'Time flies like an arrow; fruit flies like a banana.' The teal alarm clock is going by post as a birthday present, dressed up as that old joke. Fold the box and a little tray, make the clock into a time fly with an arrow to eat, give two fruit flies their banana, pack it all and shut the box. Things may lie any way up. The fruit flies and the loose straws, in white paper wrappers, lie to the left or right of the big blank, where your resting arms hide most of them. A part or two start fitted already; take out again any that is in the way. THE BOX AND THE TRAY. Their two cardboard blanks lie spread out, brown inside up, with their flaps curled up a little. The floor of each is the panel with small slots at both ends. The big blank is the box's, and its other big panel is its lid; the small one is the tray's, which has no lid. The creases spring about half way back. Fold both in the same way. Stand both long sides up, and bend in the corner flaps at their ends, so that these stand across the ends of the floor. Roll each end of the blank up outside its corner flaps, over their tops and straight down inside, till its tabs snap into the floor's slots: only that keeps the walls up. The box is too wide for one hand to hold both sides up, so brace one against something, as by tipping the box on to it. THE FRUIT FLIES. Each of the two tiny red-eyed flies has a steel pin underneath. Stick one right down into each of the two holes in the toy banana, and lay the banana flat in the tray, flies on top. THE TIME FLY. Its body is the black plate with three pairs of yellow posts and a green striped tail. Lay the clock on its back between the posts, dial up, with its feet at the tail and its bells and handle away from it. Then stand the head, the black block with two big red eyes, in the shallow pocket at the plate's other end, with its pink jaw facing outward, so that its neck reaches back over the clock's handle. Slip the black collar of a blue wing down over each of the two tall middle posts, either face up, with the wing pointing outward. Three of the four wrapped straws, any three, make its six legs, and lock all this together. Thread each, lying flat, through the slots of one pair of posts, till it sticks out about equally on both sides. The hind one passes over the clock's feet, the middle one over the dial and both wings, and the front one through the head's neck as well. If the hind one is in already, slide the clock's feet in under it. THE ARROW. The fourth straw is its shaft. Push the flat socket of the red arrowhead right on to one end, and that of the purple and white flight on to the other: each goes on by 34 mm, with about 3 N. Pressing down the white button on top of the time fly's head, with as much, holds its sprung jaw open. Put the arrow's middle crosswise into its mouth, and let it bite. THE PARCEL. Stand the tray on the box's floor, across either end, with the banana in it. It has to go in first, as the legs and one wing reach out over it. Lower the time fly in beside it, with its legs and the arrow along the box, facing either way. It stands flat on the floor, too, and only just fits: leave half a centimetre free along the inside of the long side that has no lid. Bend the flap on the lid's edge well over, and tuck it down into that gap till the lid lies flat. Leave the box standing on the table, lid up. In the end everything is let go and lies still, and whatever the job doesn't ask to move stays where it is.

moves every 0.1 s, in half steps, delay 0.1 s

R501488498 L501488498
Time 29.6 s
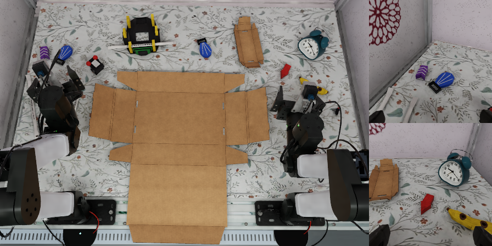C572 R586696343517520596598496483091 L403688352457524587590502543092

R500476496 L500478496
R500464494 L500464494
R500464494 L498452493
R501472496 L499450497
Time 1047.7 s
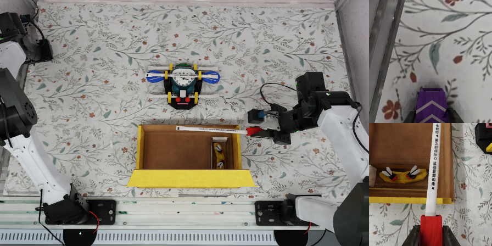C572 R549693308436577501501500600026 L378718387490587549598501519029

L498498499500500500488
L498498499500500500494
L496498499500500500494
L496498499500500500494
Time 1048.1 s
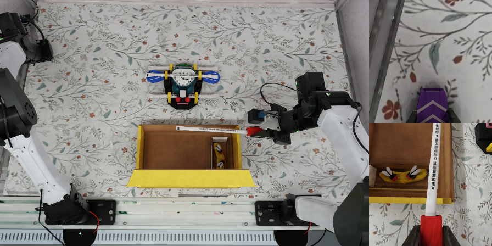C572 R549693308436577501501500600026 L378718387490587549598501519025

L496498499500500500504
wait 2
L496498499
hold
R501500503500494500500 L497476503506500502500
R501500503500488500500 L496454505509500504500
R500500504500488500500 L502426505509502504500
R500494504503492499500 L509396504511504504500
R500492504504496500500 L509388504511504504500
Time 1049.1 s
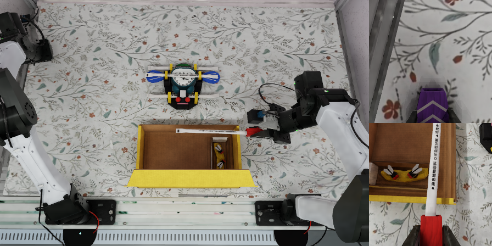C572 R549695308436577497498501600026 L379718387490587548598501519025

R501492503 L534392494513512505500
R501492503 L562410483511520504500
R501492503 L586434471506528502500
R501492503 L599452465504532501500
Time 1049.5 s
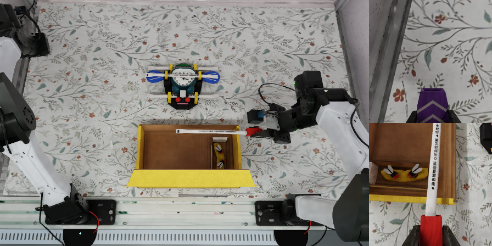C572 R549695308436577497497501600026 L382706385490585551599502516025

R501492503 L599460465503534499500
R501492503 L596462461504532500500
R501492503 L567462476506524500500
R501494503 L568460472508524501500
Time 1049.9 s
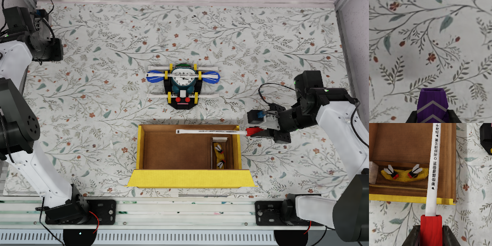C572 R549694308436577497497501600026 L395705381497587550600502503026

R499496502 L571460469508526501500
L585462457506530500500
L593456458509534499500
L592456456509534499500
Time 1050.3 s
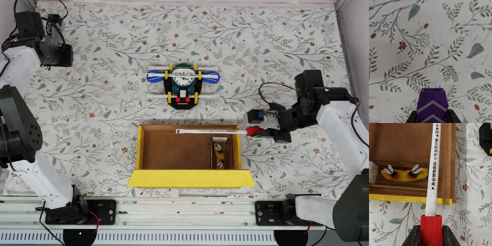C572 R549694309436577497496500600026 L407703375503587549600502491026

L587460450507534498500
L586462447507534498500
L585466445507534498500
L587468441505534498500
